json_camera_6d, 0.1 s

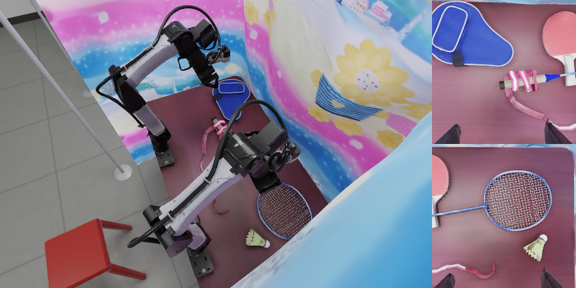R 150 94 699, 41 34 84, 37 78 -50, 71. L -18 -256 929, 40 34 85, 40 77 -50, 71. Camera 956, 0 -53 -85
{"right": {"position": [0.150, 0.094, 0.699], "rotation": [0.831, -0.521, -0.197, 0.372, 0.782, -0.500], "gripper": 0.071}, "left": {"position": [-0.018, -0.256, 0.929], "rotation": [0.824, -0.539, -0.174, 0.399, 0.771, -0.497], "gripper": 0.071}}

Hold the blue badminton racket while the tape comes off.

{"right": {"position": [0.149, 0.090, 0.728], "rotation": [0.876, -0.448, -0.180, 0.308, 0.806, -0.505], "gripper": 0.030}, "left": {"position": [-0.029, -0.213, 0.945], "rotation": [0.831, -0.525, -0.182, 0.382, 0.778, -0.499], "gripper": 0.030}}
